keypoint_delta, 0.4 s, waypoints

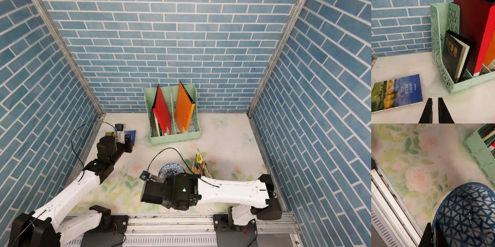R -73 651 211, -29 85 44, 48 -27 83, 6. L -285 673 473, 12 36 93, 99 0 -13, 9. Camera 899, 1 77 64, 100 -2 0

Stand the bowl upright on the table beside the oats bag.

R468637497521504507515506496 L500500500500500500500500500
